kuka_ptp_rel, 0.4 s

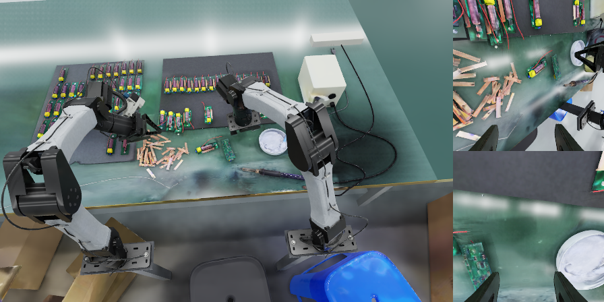R joints 31 123 102 -64 9 22, 385 -111 76, 14 -9 -99, 13 -99 11, 55. L joints -1 98 73 -52 41 -1, 350 192 150, 17 -66 -73, -15 -75 64, 57. Camera -134 -18 870, 48 -3 -87, -8 -100 -1

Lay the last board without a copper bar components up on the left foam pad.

R: PTP_REL {A1 5.78, A2 3.89, A3 6.27, A4 -8.37, A5 0.94, A6 2.57}
R: GRIP(55.2)
L: GRIP(57.2)
